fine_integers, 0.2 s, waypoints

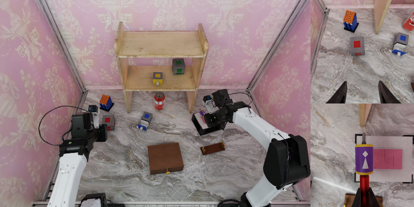R 388 -198 128, 39 15 -91, 34 -94 -1, 12. L 298 323 203, 71 0 -70, 0 -100 0, 50. Camera -119 70 883, 64 1 -77, 0 -100 -1
38757,-19830,12819,-29502,-5115,-6452,1244,29763,32295,20333,28961,-71,12136,4976

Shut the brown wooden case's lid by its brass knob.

39066,-20808,11298,-29847,-4702,-6177,0,29769,32292,20330,28966,-89,12121,4952
